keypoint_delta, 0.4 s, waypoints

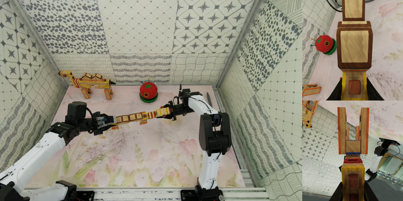R 33 683 465, -97 20 -11, 20 48 -86, 31. L -192 664 405, 70 55 44, 18 46 -87, 31. Camera 869, 0 77 63, 100 0 0

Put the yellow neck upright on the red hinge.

R483505496506505462494474515 L509495499508474518521502464
